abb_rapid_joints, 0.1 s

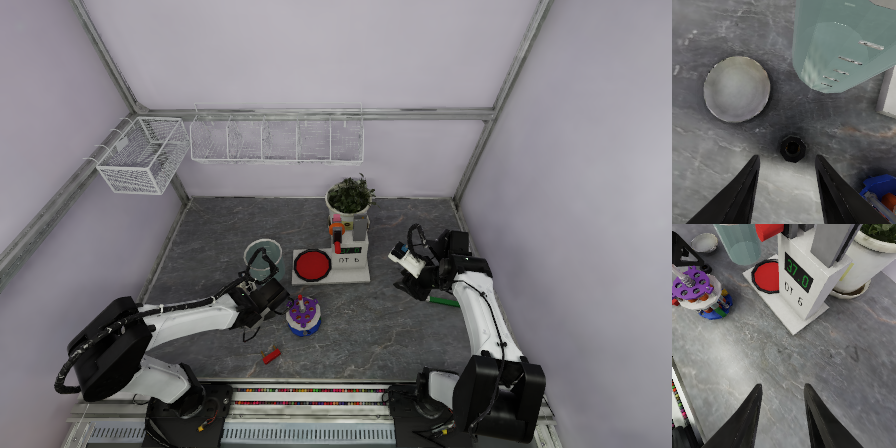R joints -8 70 55 -56 -35 -58, 269 -248 171, 38 53 -76, 82 -58 1, 44. L joints -46 84 40 -34 -30 -65, 238 175 48, 48 21 -85, 37 -93 -2, 55. Camera -132 -64 886, 64 0 -77, 0 -100 0
T_ROB_R: MoveAbsJ [-8.3,70.1,55.1,-55.7,-35.5,-58.4], vmax, fine, tool0;
T_ROB_R: g_MoveTo 43.7;
T_ROB_L: MoveAbsJ [-46.0,84.2,40.4,-34.0,-29.7,-65.2], vmax, fine, tool0;
T_ROB_L: g_MoveTo 55.1;

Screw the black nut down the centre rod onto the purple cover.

T_ROB_R: g_MoveTo 42.5;
T_ROB_L: MoveAbsJ [-43.8,83.2,36.7,-25.9,-26.2,-54.1], vmax, fine, tool0;
T_ROB_L: g_MoveTo 55.2;
